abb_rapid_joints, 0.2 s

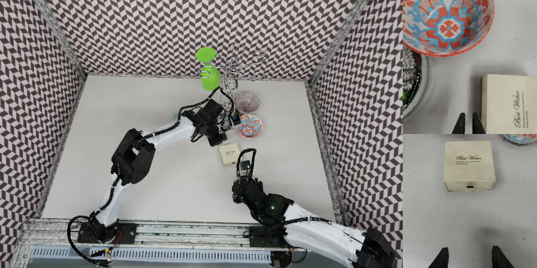R joints 56 45 18 -26 29 33, 185 -178 66, 68 16 -72, 22 -97 0, 42. L joints -43 131 104 -32 18 23, 373 -118 63, 14 -57 -81, -95 -30 4, 9. Camera -108 -13 962, 48 -1 -88, 2 -100 2
T_ROB_R: MoveAbsJ [55.9,45.2,17.8,-26.2,28.6,32.9], vmax, fine, tool0;
T_ROB_R: g_MoveTo 42.3;
T_ROB_L: MoveAbsJ [-43.4,130.7,104.5,-31.6,18.1,23.5], vmax, fine, tool0;
T_ROB_L: g_MoveTo 9.2;

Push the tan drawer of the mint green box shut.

T_ROB_R: MoveAbsJ [56.0,44.9,17.7,-26.7,28.4,32.6], vmax, fine, tool0;
T_ROB_R: g_MoveTo 42.1;
T_ROB_L: MoveAbsJ [-43.6,132.7,107.5,-31.3,20.9,27.6], vmax, fine, tool0;
T_ROB_L: g_MoveTo 8.9;
